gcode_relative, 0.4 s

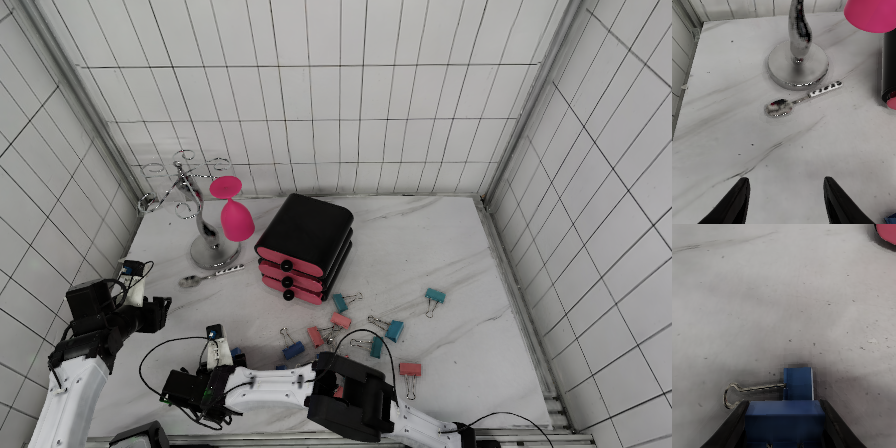R 200 193 33, 67 16 -72, 23 -97 -1, 49. L 294 347 155, 75 -7 -65, -9 -100 1, 55. Camera -115 -57 901, 65 -1 -76, -1 -100 0

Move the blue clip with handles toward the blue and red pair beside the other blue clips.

T1 G91 G1 X1.2 Y0.8 Z2.3 A0.1 B-0.4 C-0.3 S68.0
T2 G91 G1 X0.0 Y0.0 Z0.0 A0.0 B0.0 C0.0 S56.5
